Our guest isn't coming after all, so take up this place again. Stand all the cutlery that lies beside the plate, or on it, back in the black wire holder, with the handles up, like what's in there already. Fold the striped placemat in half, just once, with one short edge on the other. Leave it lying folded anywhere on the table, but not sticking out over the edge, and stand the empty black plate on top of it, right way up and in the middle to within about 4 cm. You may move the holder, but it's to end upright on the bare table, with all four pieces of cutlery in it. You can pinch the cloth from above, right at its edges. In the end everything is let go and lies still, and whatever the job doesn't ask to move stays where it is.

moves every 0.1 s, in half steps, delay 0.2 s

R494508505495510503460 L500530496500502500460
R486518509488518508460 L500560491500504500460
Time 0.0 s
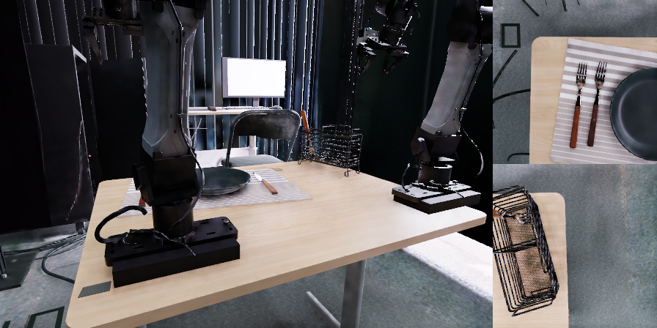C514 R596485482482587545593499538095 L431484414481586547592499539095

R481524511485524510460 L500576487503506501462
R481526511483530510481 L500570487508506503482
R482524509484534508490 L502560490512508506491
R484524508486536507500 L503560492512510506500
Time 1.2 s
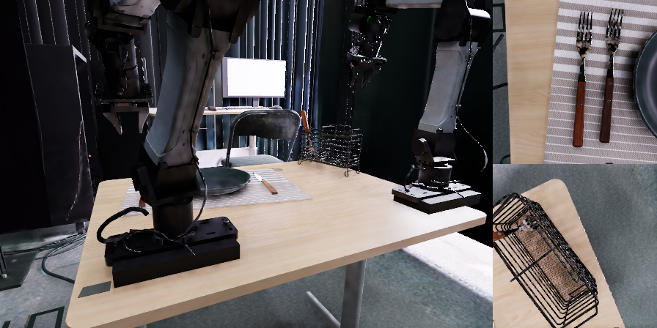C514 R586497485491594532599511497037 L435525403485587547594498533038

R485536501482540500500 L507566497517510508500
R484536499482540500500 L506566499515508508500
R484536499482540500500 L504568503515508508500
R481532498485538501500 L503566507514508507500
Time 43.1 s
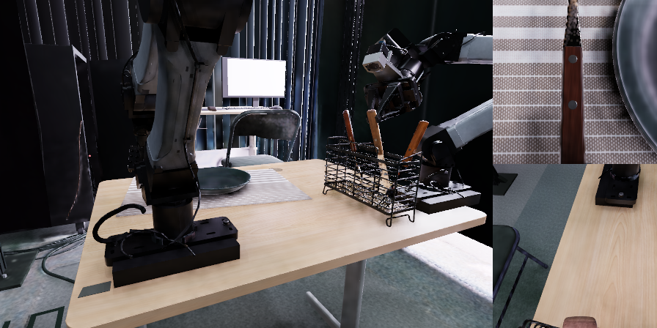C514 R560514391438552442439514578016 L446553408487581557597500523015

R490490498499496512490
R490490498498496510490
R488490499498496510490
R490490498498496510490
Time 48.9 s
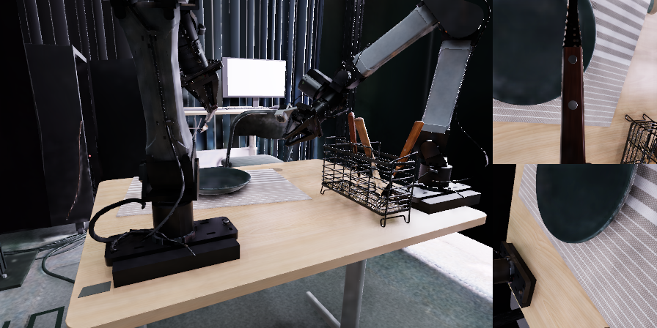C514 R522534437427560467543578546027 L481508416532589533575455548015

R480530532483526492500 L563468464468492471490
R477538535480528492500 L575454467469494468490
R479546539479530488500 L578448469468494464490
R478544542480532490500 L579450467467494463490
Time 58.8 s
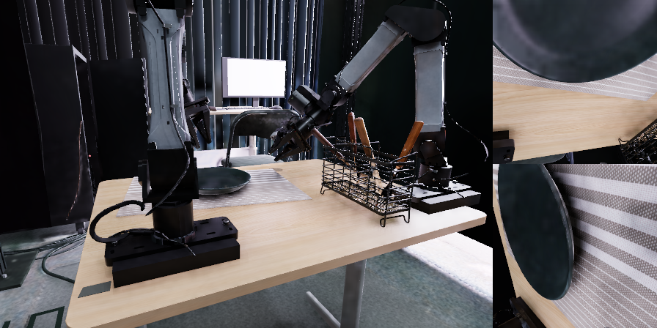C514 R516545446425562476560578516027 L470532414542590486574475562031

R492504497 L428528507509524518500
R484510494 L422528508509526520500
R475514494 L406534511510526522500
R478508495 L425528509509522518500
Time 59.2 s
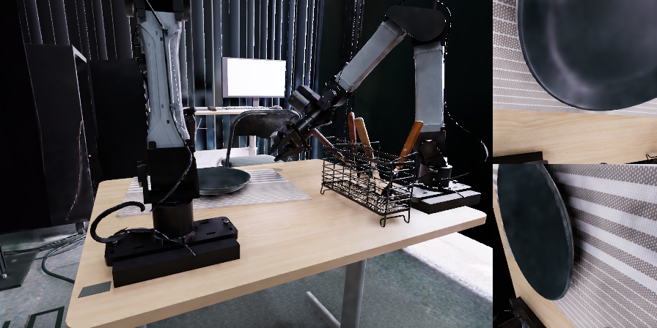C514 R516546446426562476560578516027 L460537415534593486581478555031

R472504498 L422524513509524520500
R468500502502504504500 L417524513512526521500
R463504502502504504500 L401528516514528524500
R469500504502504504500 L419522512509522520500
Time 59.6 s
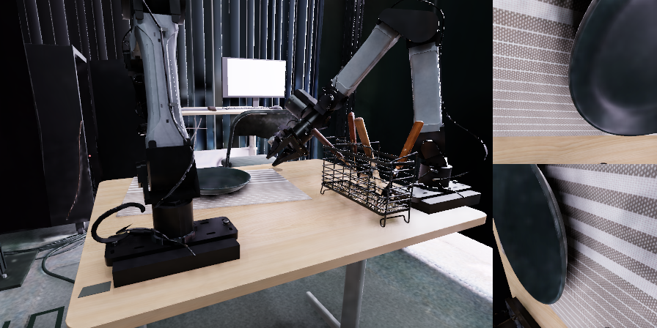C514 R514550444427563474561578516027 L450542416527595487586482547031

R465494506503504505500 L418520514510524522500
R460490508503504507500 L415520516511524523500
R456492505505504506500 L405522519513524527500
R461492505505504506500 L416518515511520523500
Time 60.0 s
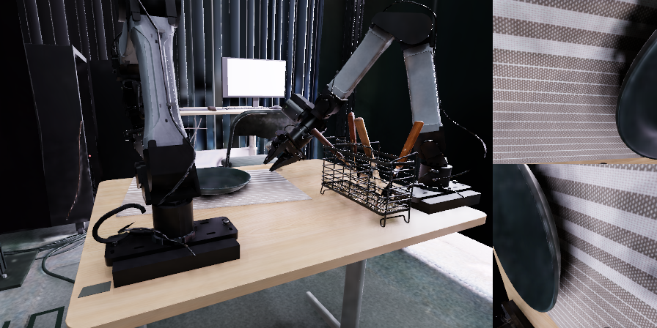C514 R512553443427564474562577515027 L440546417519598491591486539031

R470488507503504507500 L429520514510520522500
R477484511503504507500 L441522510509516518500
R479482512503504505500 L448526507505514515500
R481484511503504505500 L456528501502512513500
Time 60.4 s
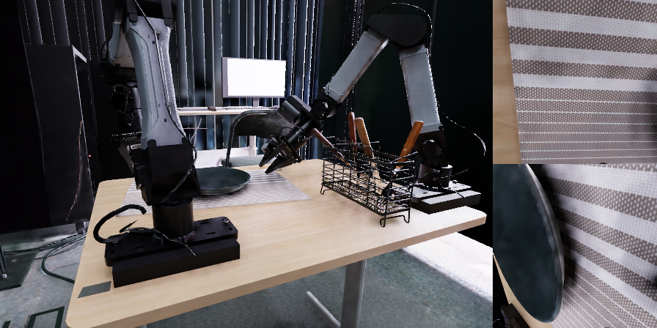C514 R509554442427563474561577516027 L430549420509599496595492532031

R483484510503504505500 L462526500501510511500
R483484510502504504500 L466522498501508511500
R485486510 L468518498501508511500
R489490505 L470518497500508509500
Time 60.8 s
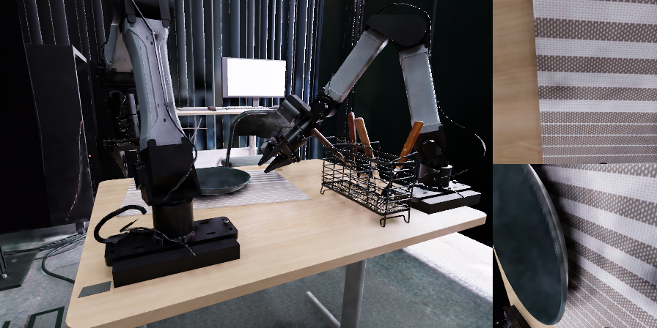C514 R508553443426563475561578515027 L426553421506600498596495528031

L470518497498506510500
R501504497 L471518496498506510500
L477514493497504508500
L481510493496504506500
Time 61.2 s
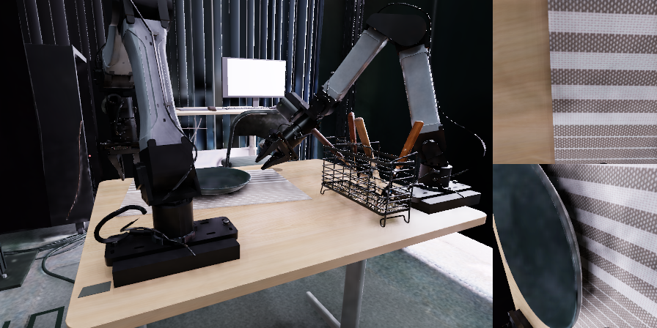C514 R507551444425562476560579515027 L423555421503600500597497526031

L483506492497502504500
L485506492
L488504493
L488504493495502504500
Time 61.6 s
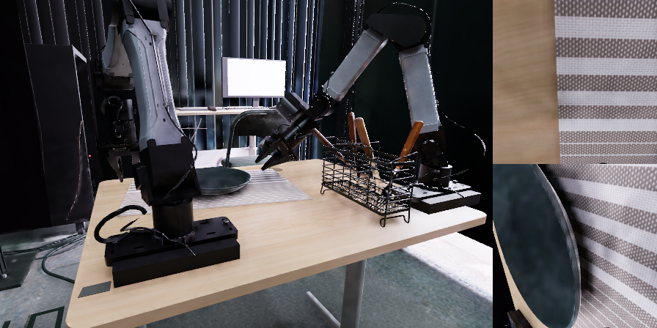C514 R507552444425562476560578515027 L422555421502600500597498525031

L490504494
L491502495
L495500498
hold
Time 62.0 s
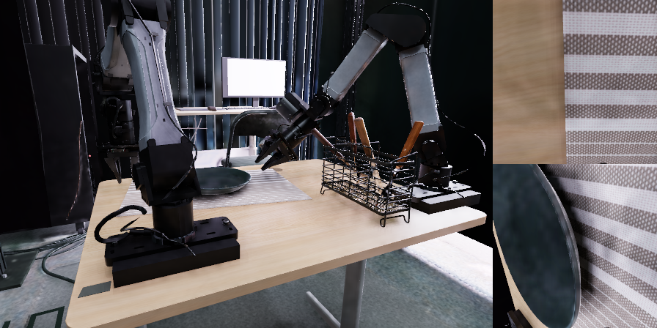C514 R507552444425562476560578515027 L421556420501600498597500525031

hold
hold
hold
R514466491513492498510
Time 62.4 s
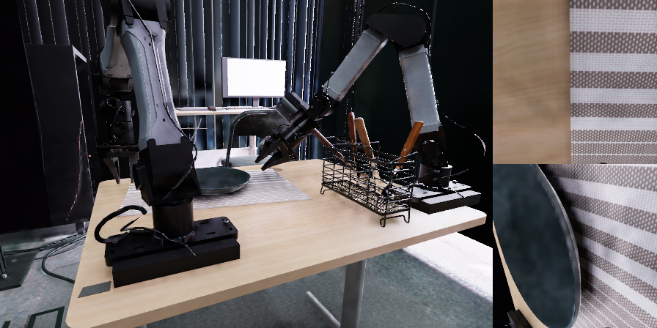C514 R507552444425562476560578515027 L421556420500600498597500524031

R523432483522484496510
R538412473533476495505
R542398471541470498500
R554408470544468495500
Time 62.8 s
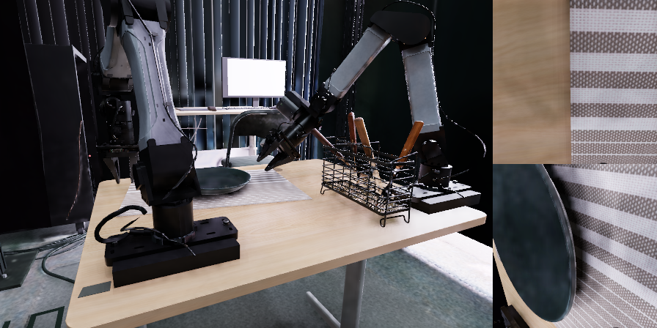C514 R509547441428565476561576523036 L421556420500600498597500524031

R565426465544466490500
R575424462543466488500
R581414461544464490500
R588412463545464492500
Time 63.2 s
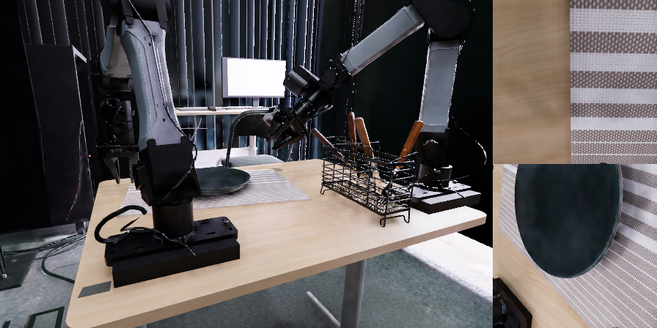C514 R516533436432570479555568548036 L421556420500600498597500524031

R594416464545464492500
R599438466543466488500
R597454472541468485500
R574476483531476485500
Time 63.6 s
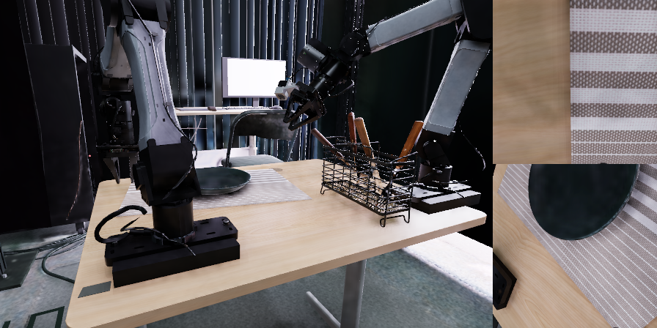C514 R527519431436575483545555571036 L421556420500600498597500524031

R568486485531476485500
R565492487529478486500
R559488485528478489500
R550492483525482492500
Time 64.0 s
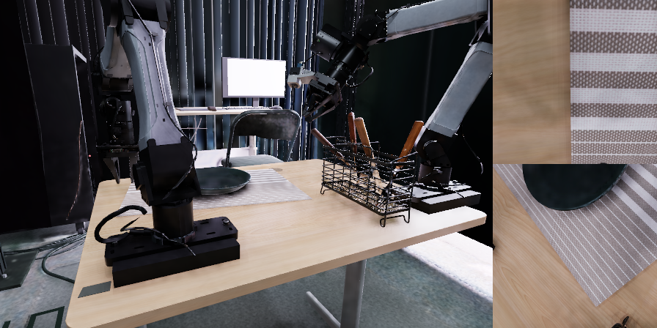C514 R537517428443581487538540583036 L421556420500600498597500524031

R538500482519486493500
R529506482514490493500
R526512485513494494500
R527514487510496493500
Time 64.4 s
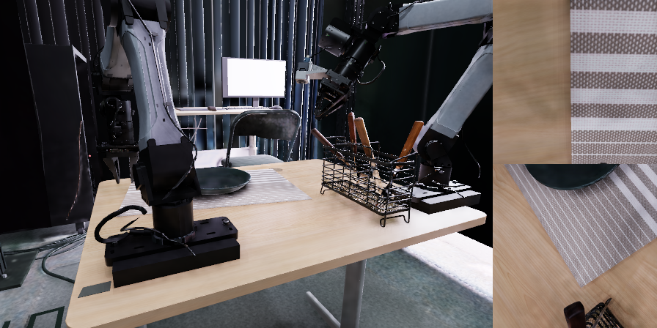C514 R541515425446583490531530590036 L421556420500600498597500524031

R525512488511496495500
R523508489509496496500
R522510490509496496500
R519508493505498497500
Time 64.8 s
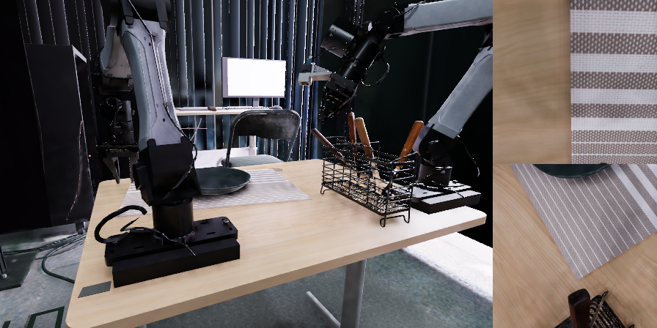C514 R543517422448585493528525592036 L421556420500600498597500524031

R517506499
R513502500
R513500500
R513500500
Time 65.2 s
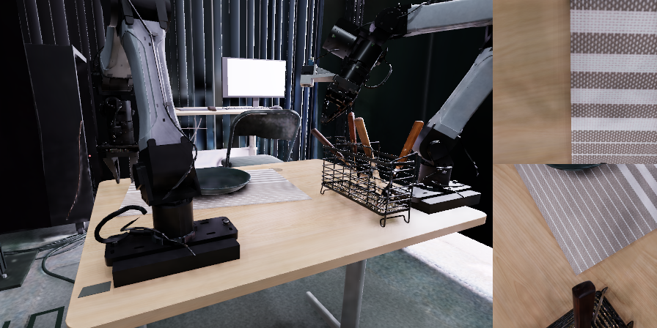C514 R544518421449586493527524593036 L421556420500600498597500524031

R513498498
R511498499
R507500501
R504504500
